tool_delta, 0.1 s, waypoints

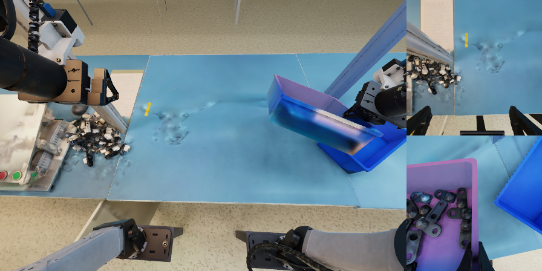R 364 353 245, -5 94 35, 87 21 -44, 7. L -237 246 234, 2 88 48, 100 1 -6, 93. Camera 566, -3 88 48, 100 3 0

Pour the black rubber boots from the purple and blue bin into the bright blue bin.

R502500503501500500493
